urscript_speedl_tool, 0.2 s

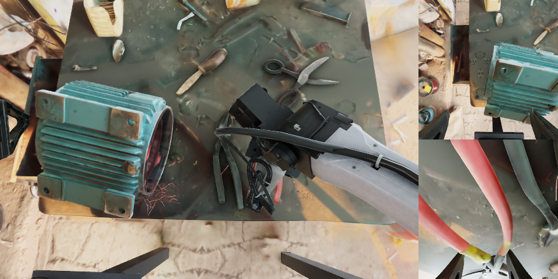R 116 593 141, 5 98 17, -91 -3 42, 47. L -299 353 131, 0 89 46, 100 2 -3, 92. Camera 658, -2 96 28, 100 2 0

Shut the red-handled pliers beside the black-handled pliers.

speedl(in_tool([0.009, -0.001, 0.053, 0.00, 0.01, 0.00]), a=5) # right
rq_move(248) # right
speedl(in_tool([0.000, 0.000, 0.000, 0.00, 0.00, 0.00]), a=5) # left
rq_move(0) # left
